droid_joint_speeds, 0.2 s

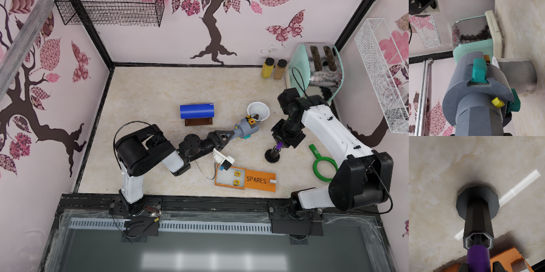R joints 15 82 64 -72 -1 56, 229 -249 127, -1 1 -100, -69 -73 0, 18. L joints -50 111 29 79 10 98, 264 -56 118, 50 -86 -7, 9 14 -99, 34. Camera -130 20 875, 46 3 -89, 3 -100 -2

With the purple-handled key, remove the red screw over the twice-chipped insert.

[0.00, 0.00, -0.09, 0.09, 0.00, 0.00, 1.00, 0.00, 0.00, 0.00, 0.00, 0.00, 0.00, 1.00]
